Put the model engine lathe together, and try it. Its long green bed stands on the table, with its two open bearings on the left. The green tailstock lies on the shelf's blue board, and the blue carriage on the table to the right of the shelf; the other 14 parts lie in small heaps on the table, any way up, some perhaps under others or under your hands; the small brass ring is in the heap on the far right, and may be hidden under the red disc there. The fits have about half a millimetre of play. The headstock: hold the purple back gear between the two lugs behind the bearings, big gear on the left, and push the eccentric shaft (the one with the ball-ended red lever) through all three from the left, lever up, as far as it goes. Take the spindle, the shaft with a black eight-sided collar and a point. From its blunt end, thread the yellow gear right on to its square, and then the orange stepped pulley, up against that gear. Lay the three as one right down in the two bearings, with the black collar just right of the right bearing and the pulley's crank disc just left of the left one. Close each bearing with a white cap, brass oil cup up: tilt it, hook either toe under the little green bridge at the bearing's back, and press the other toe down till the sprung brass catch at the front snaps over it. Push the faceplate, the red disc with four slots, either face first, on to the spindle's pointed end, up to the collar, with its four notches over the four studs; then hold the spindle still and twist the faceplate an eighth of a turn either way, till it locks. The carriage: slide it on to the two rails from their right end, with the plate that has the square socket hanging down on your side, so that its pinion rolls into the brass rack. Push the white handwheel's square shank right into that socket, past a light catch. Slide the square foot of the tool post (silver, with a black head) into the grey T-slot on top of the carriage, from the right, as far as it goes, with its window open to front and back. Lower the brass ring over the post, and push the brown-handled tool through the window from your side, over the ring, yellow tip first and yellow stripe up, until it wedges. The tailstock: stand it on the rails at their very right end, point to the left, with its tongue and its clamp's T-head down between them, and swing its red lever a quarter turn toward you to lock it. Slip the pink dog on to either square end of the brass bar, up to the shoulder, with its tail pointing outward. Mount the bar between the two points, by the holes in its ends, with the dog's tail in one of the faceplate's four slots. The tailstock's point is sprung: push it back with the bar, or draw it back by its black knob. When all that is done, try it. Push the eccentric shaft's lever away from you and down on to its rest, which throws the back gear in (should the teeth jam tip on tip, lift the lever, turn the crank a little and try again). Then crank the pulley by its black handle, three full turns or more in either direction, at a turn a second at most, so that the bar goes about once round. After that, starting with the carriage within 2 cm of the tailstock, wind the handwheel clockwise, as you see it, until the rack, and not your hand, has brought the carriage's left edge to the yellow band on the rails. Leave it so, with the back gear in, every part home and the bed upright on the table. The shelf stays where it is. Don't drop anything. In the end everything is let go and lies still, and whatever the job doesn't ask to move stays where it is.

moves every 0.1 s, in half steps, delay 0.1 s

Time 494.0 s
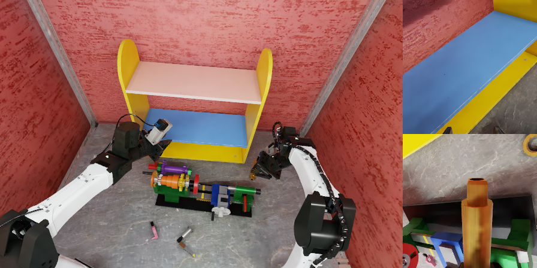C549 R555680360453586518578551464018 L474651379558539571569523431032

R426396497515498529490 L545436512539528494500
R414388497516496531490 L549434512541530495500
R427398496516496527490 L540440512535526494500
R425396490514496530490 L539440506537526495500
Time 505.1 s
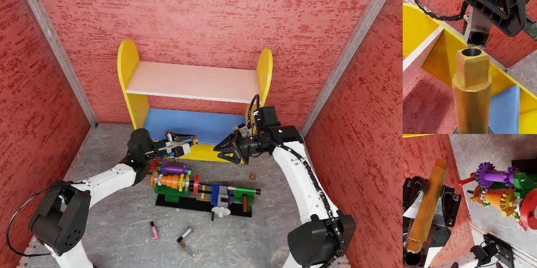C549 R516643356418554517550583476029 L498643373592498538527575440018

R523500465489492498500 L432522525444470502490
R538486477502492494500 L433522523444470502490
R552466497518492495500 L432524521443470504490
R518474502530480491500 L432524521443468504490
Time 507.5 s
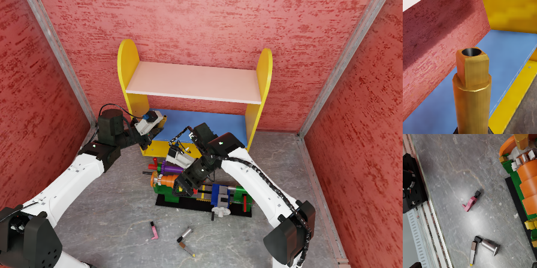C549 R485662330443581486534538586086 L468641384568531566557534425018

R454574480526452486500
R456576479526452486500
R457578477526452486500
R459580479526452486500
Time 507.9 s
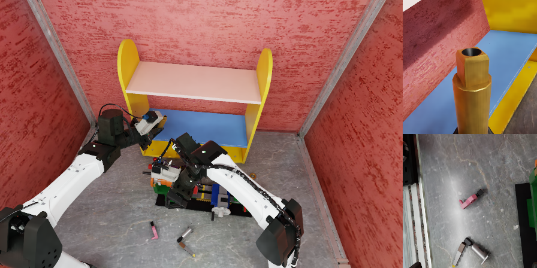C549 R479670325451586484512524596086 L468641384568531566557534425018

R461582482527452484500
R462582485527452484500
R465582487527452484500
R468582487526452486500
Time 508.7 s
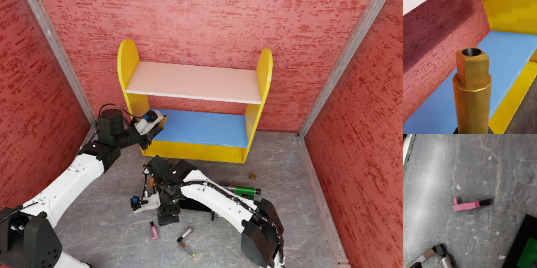C549 R469686319466593488466499594086 L468640384568530566557535426018

R493560500504482491500
R494556498501488491500
R496554495498492492500
R497552493497492491500
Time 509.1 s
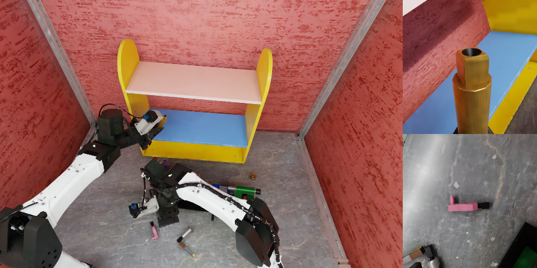C549 R468689319468594489459497591086 L468640384568530566557535426018

R497554491495492490500
R498554492495494490500
R498550492495496490500
R497542493497498491500
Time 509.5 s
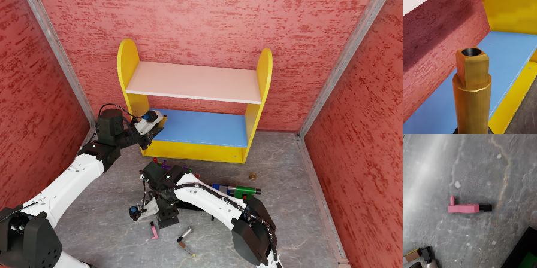C549 R468692319469594488456497590086 L468640384568530566557535426018

R499538494497498491500
R499536494495498492500
R500534496495500492500
R499532494495500492500
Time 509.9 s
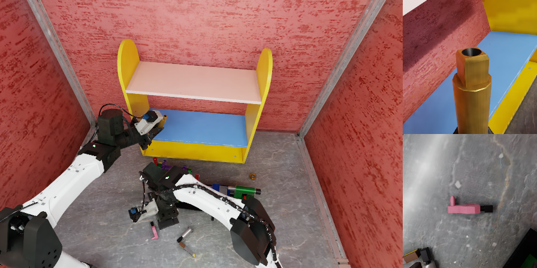C549 R467693319470595488455497589086 L468640384568530566557535426018

R500532493495500492500
R500528496495500492500
R500516496
R501504498
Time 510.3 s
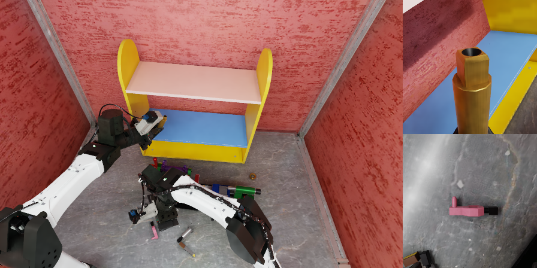C549 R467698318473595486455500589086 L468640384568530566557535425018

hold
R501494498
R501494498
R500494500
R500494500
R499494502
R499494502
R499494502
R499496502
hold
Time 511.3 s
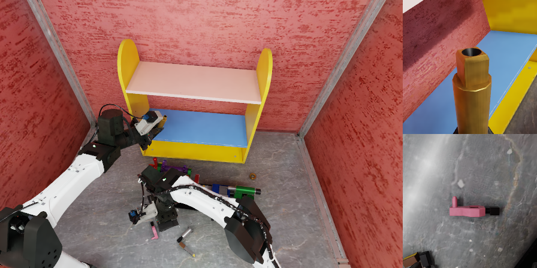C549 R467697318473595486455501589086 L468640384568530566557535425018

hold
R484500511505502508500
R468502520510504514500
R463528514509504513500
R463554505506502509500
R473582490502500501500
R481594485498500496500
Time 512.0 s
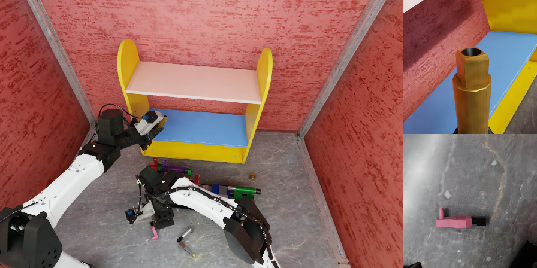C549 R462700319468594490456495590086 L468640384568530566557535425018

R487582487
R495568490496500495500
R501556491496500495500
R505554489497500493500
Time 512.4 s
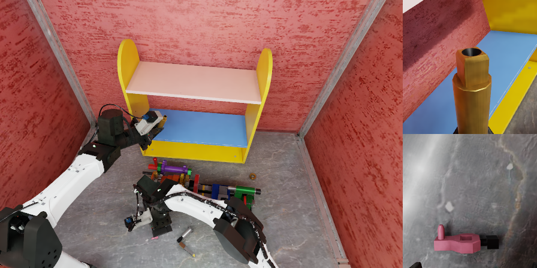C549 R461709317470595488456497590086 L468640384568530566557535425018

R508556484495500492500
R510550485495500492500
R505546489497500493500
R504542493
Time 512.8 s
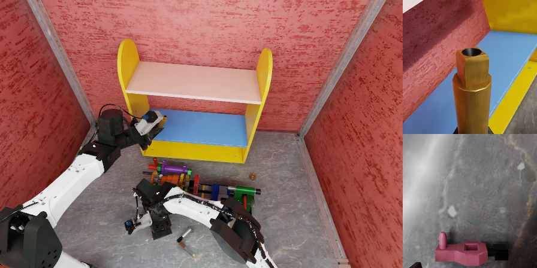C549 R461712316472595487456499590086 L468640384568530566557535425018

R502546494
R503544492
R504544493
R507542493
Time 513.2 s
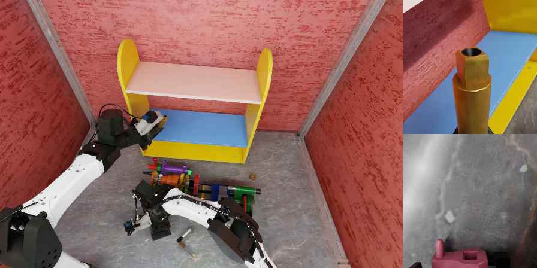C549 R460715316472595488456499590086 L468640384568530566557535425018

R507536493
R509534494
R509532494
R509532494
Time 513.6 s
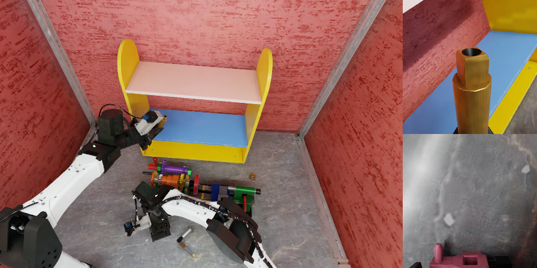C549 R460715316472595488456498590086 L468640384568530566557535425018

R509532494
R509526494
R505516496
hold
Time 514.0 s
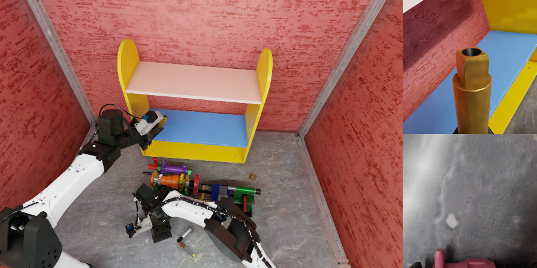C549 R461719315474596486456501590086 L468640384568530566557535425018

hold
hold
R500498500500500500460
R500498500498500499460
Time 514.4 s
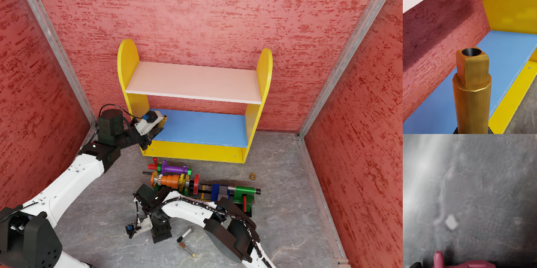C549 R461719315474596487456500590068 L468640384568530566557535425018

R500498500500500500460
R500498500500500500460
R500498500500500500460
R500498500500500500460
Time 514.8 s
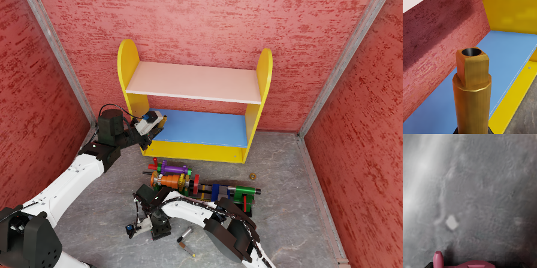C549 R461719315474596487456500590065 L468640384568530566557535425018

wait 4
R512490496496500495490 L510484499515506503490
R523482491492500490490 L519466496530512505490
R515462507500506493490 L531456484542520508490
R501442524508512498490 L541448474550526508490
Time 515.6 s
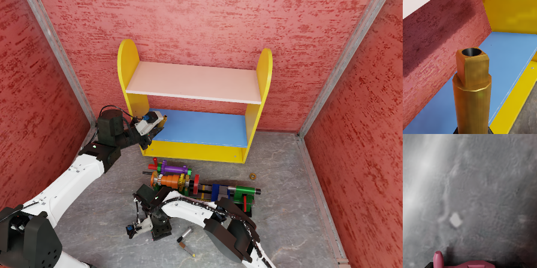C549 R463719314477596485456504590065 L469639384569527567555542427018

R487434527524522503490 L553444462552532507490
R478432524536528507490 L556442457554534508490
R487434487539528506490 L549446460551530506490
R495434456537524505490 L543454463546526506490
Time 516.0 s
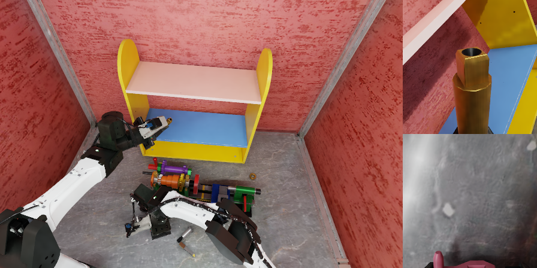C549 R463715315480598498465495593065 L476633379577515562543560432018

R506438439534524506490 L537458464542524505490
R502448468526520507490 L528468475531518503490
R510450473520518510490 L526472474530518505490
R517450470514516511490 L527474472530518505490
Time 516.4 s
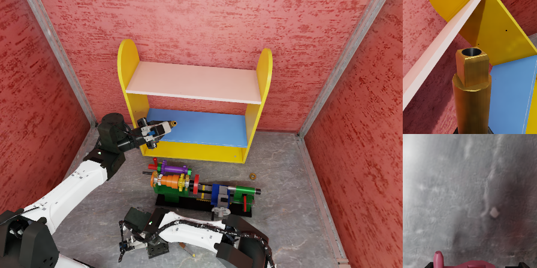C549 R464711302482598509469486594065 L479628376582507557536571440018

R532446454512514510490 L530476467532520506490
R518444457511508512490 L527478472527516503490
R518438454506506513490 L527478470527516503490
R527440458501506513490 L527480470528516504490
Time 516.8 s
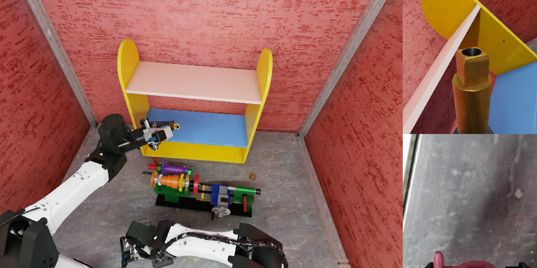C549 R470707294483598513472482594065 L483626373585502552530579447018

R545440453499506509490 L529480466530518505490
R538446460497504508490 L524482470527516503490
R538438463494504510490 L522484469527516503490
R543434466489506510490 L523486467528516504490
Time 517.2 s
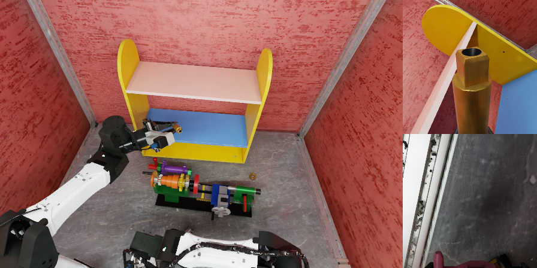C549 R475700288481597512474483595065 L486624369589498546526586456018

R555428459485504509490 L527486462530518505490
R543436463485502509490 L523488467526514505490
R541432469482504513490 L522490466527514503490
R542430475480506513490 L523492465528514504490
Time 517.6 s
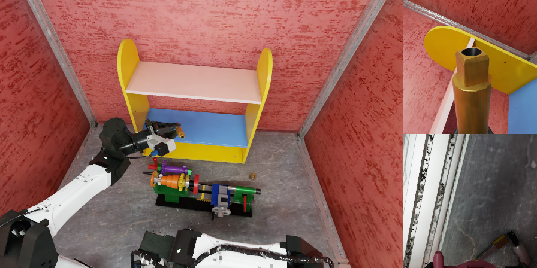C549 R482691283477597508477487596065 L489622365591494540521592466018

R550420477479508515490 L525494461530516505490
R541430484481506514490 L522494469524514503490
R541426491485510516490 L519494467525514502490
R539422494485512519490 L520498465527514503490
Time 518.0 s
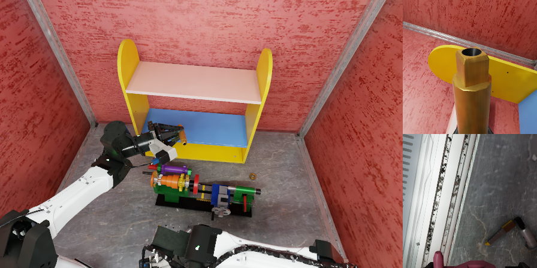C549 R488681281473596501480493598065 L491621360594490533518596477018

R542410498487514525490 L522502462528516504490
R530420498489512524490 L519500467524514503490
R528416501493514526490 L517500466525514502490
R528412504495516530490 L519502462527514503490
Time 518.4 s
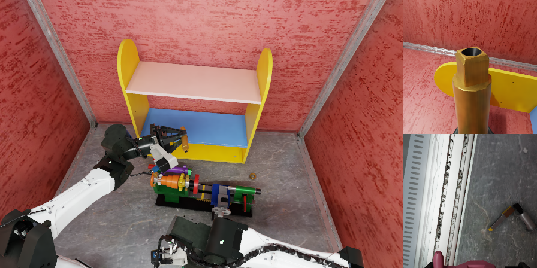C549 R495672281466594499487496599065 L493620355596487525516598489018

R533400512497520534490 L523506457529516502490
R523412508498514532490 L519504467522512502490
R522412510500516533490 L515504465525512502490
R523414512502518534490 L518504461528512501490
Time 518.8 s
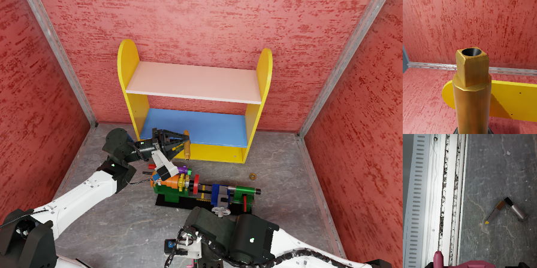C549 R500662283455589503497495600065 L496620350597485517515599502018

R525412516503520535490 L519508460528514501490
R529400518506524542490 L521508452533514500490
R530394519507528545490 L522510450538514500490
R522410517506522539490 L519510460532512499490
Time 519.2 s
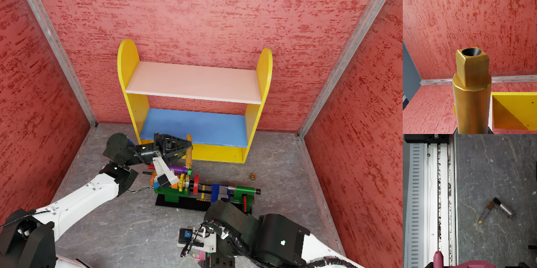C549 R506652286445583511510494599065 L498621343598482508516597518018

R520406520506526542490 L521508456535510497490
R518402524505528544490 L523510453539508494490
R510416521506522539490 L521512464529506495490
R507402526508524543490 L523514457532504494490
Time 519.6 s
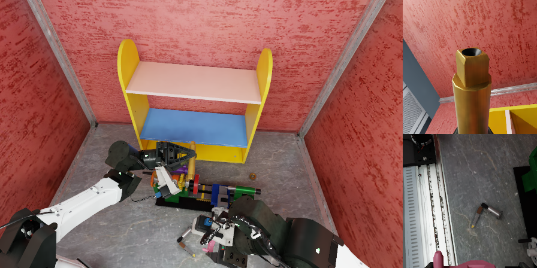C549 R511644289437575521525495597065 L501621335598479498520591536018

R504394531509526549490 L525514454537502490490
R501378543509532556490 L533522441540506490490
R499366547510536561490 L539522435541508488490
R493362552512534562490 L542518446538514489490
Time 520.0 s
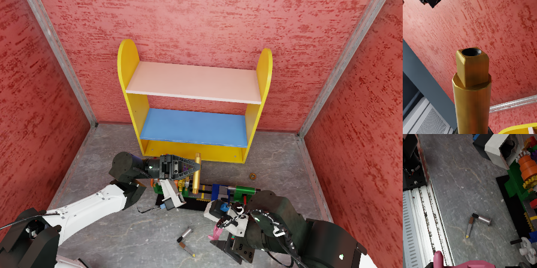C549 R514635294431565532542499591065 L505623325596475488527581552018

R489362557512534562490 L544518457533520493490
R490384546513526551490 L536522481520516499490
R489382547513524551490 L542504508516514501490
R490380556514526552490 L546480525517512496490
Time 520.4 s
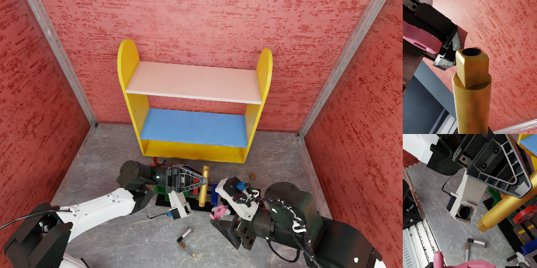C549 R513625300427553543555508583065 L509625318593474475536570562018

R493388552515524547490 L544478528511508498490
R492384557515524550490 L534500522
R493378562515524555490 L522516514494502506490
R495384556515522550490 L520518513493502507490
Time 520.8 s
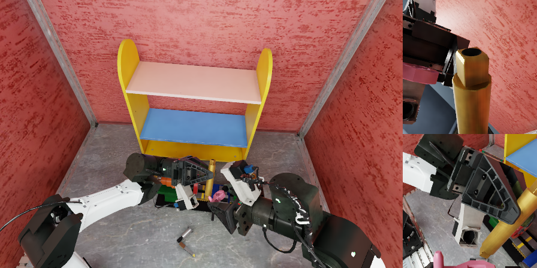C549 R512618309427543553564518574065 L513620320592473470540563566018

R494384561513520554490 L519516515491502506490
R497382564513520558490 L518516516491500506490
R500390552515516550490 L520516517490500505490
R507398556515518550490 L516514515490500505490
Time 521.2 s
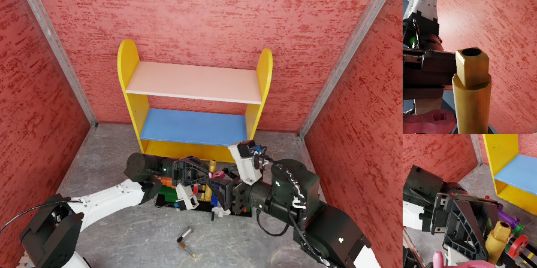C549 R512612320429534562570531564065 L513621320591474469540563566018

R512402562513520551490 L511510512490500505490
R515412555514518545490 L506504509492498505490
R520430561512524544490 L501500506
R527440565511528543490 L501498503
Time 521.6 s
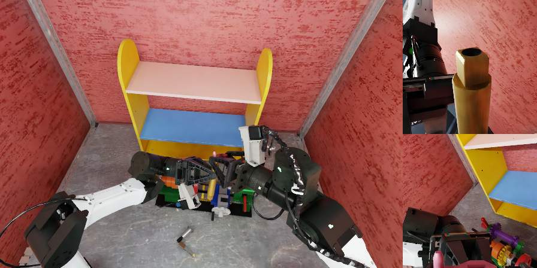C549 R513608329432525569571543555065 L515623322592475470539566564018

R528444553513526535490 L499496502
R516464546512524526490 L499494502
R503480533512520522490 L498492499
R501492532510520518490 L498494499
